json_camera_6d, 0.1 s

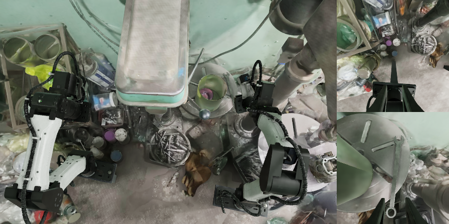R 297 -59 1059, -17 -28 94, 96 -25 10, 31. L -303 5 898, 3 11 99, 99 11 -4, 23. Camera 1041, 0 -34 -94
{"right": {"position": [0.297, -0.059, 1.059], "rotation": [-0.211, -0.924, -0.318, 0.962, -0.254, 0.101], "gripper": 0.031}, "left": {"position": [-0.303, 0.005, 0.898], "rotation": [0.113, -0.988, 0.106, 0.993, 0.109, -0.042], "gripper": 0.023}}

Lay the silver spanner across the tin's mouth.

{"right": {"position": [0.291, -0.074, 1.090], "rotation": [-0.249, -0.884, -0.395, 0.949, -0.303, 0.081], "gripper": 0.031}, "left": {"position": [-0.303, 0.005, 0.898], "rotation": [0.113, -0.988, 0.105, 0.993, 0.109, -0.042], "gripper": 0.024}}
